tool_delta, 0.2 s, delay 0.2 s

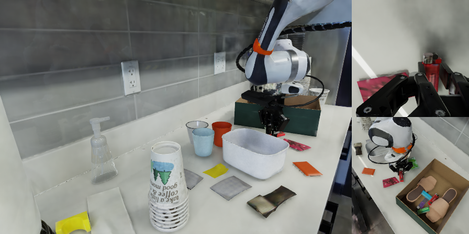R 356 347 765, 4 100 0, -32 1 95, 23. Camera 373, -1 32 95, 100 4 0

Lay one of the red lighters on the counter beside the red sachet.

R494512510499501501477
